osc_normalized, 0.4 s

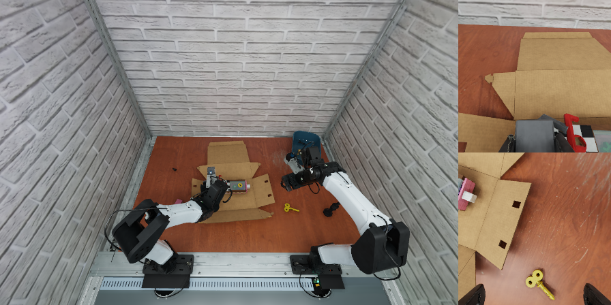R 305 -221 170, 36 21 -91, 40 -92 -6, 85. L 339 133 120, 90 7 -43, 7 -100 1, 30. Camera -124 64 901, 63 -1 -78, 0 -100 1

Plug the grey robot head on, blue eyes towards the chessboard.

[-0.018, -0.124, 0.055, -0.026, 0.022, -0.146, -0.81, 0.008, -0.005, 0.011, -0.007, -0.006, -0.001, 0.48]
